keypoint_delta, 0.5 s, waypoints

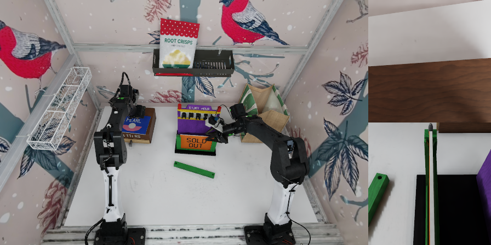R 136 775 543, -82 57 6, 7 0 100, 31. L -251 813 724, 6 85 52, 99 1 -12, 80. Camera 919, 2 78 63, 100 -2 0

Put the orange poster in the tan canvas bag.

R501505499499501496500502505 L499504474512507475505509493
